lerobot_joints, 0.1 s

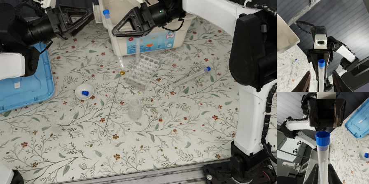R joints 20 114 100 -49 -81 -9, 344 -5 266, -28 95 -12, 58 6 -81, 13. L joints -12 102 57 65 66 -73, 383 65 296, 18 -98 13, -59 0 81, 36. Camera -141 8 711, 54 -8 -84, -14 -99 0
{"right_j1.pos": 19.5, "right_j2.pos": 114.3, "right_j3.pos": 99.6, "right_j4.pos": -49.2, "right_j5.pos": -81.4, "right_j6.pos": -9.4, "right_grip.pos": 14, "left_j1.pos": -11.9, "left_j2.pos": 101.5, "left_j3.pos": 56.9, "left_j4.pos": 64.7, "left_j5.pos": 66.2, "left_j6.pos": -72.9, "left_grip.pos": 39}

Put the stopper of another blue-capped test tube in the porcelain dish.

{"right_j1.pos": 19.5, "right_j2.pos": 114.3, "right_j3.pos": 99.6, "right_j4.pos": -49.2, "right_j5.pos": -81.4, "right_j6.pos": -9.4, "right_grip.pos": 0, "left_j1.pos": -13.0, "left_j2.pos": 101.9, "left_j3.pos": 57.8, "left_j4.pos": 62.8, "left_j5.pos": 65.1, "left_j6.pos": -71.5, "left_grip.pos": 40}
